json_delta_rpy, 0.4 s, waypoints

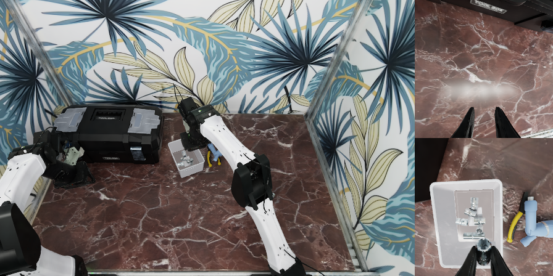R 456 -18 115, 24 15 -96, 36 -93 -5, 17. L 297 333 129, 24 -27 -93, 11 -95 30, 27. Camera -108 -61 880, 62 -1 -78, 0 -100 1

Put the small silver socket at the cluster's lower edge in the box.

{"right": {"position": {"x": 31.4, "y": 38.7, "z": -35.9}, "rotation": {"roll": 3.6, "pitch": -6.5, "yaw": -2.7}, "grip": 0.11}, "left": {"position": {"x": -0.1, "y": -0.1, "z": 0.1}, "rotation": {"roll": 0.0, "pitch": 0.0, "yaw": -0.1}, "grip": 0.29}}
